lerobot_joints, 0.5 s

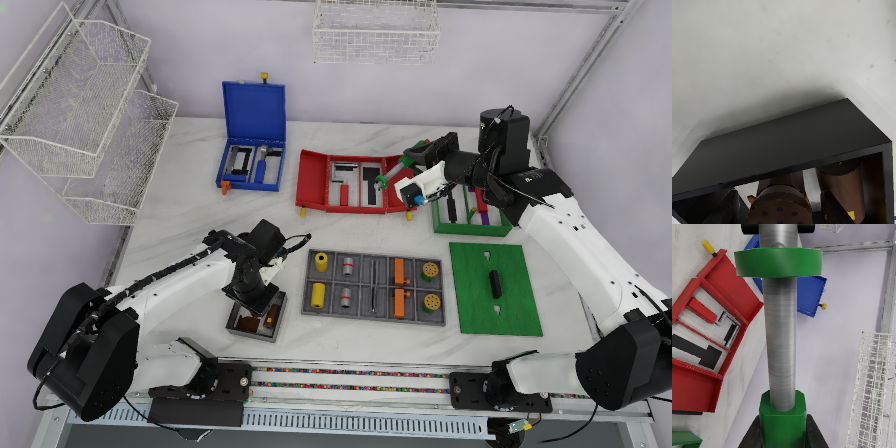R joints 18 81 73 -22 -28 -104, 378 -96 291, 57 68 -47, 32 34 88, 22. L joints -30 75 39 -55 0 -3, 160 210 42, 0 0 -100, -48 -88 0, 48. Camera -110 45 853, 51 0 -86, 3 -100 2
{"right_j1.pos": 18.3, "right_j2.pos": 81.4, "right_j3.pos": 72.6, "right_j4.pos": -22.4, "right_j5.pos": -27.6, "right_j6.pos": -104.5, "right_grip.pos": 23, "left_j1.pos": -30.1, "left_j2.pos": 74.8, "left_j3.pos": 39.5, "left_j4.pos": -54.7, "left_j5.pos": -0.3, "left_j6.pos": -2.7, "left_grip.pos": 51}

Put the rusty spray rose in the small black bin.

{"right_j1.pos": 18.3, "right_j2.pos": 81.4, "right_j3.pos": 72.6, "right_j4.pos": -22.2, "right_j5.pos": -27.6, "right_j6.pos": -104.5, "right_grip.pos": 0, "left_j1.pos": -29.9, "left_j2.pos": 75.6, "left_j3.pos": 40.5, "left_j4.pos": -55.2, "left_j5.pos": -0.3, "left_j6.pos": -2.5, "left_grip.pos": 51}
